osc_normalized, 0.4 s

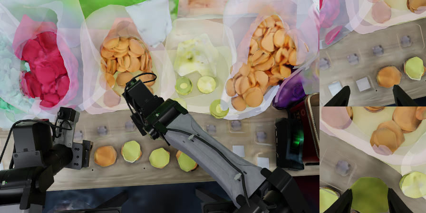R 313 25 75, 28 17 -94, 51 -86 0, 53. L 229 222 124, 39 -12 -92, -19 -98 4, 67. Camera 149 -6 761, 27 -1 -96, -5 -100 -1

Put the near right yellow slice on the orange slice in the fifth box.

[-0.158, 0.241, 0.003, -0.006, -0.001, 0.160, -0.02, 0.070, 0.150, 0.066, 0.004, 0.032, 0.202, -0.48]
